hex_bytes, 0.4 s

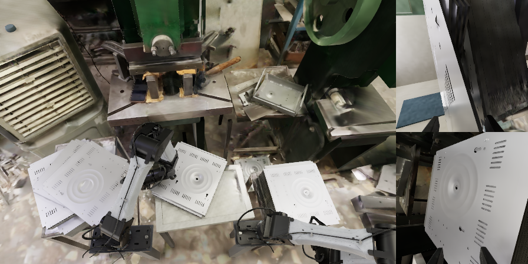R 503 1000 196, 22 52 82, 26 78 -56, 37. L -302 942 342, -95 29 -14, 30 95 1, 45. Camera 880, 1 84 54, 100 -1 0

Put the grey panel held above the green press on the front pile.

8008008008008008009C98058018047F6806802874
